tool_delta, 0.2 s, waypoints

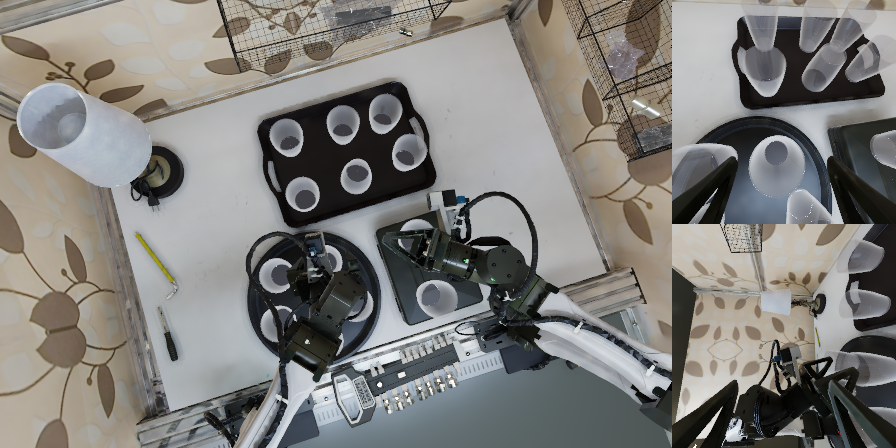R 96 697 52, -95 6 30, 7 100 3, 94. L -25 830 20, -2 76 65, 98 -11 16, 94. Camera 974, 0 99 11, 100 0 0

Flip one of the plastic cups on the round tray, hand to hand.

R503497501501501500501 L500495495500502496501
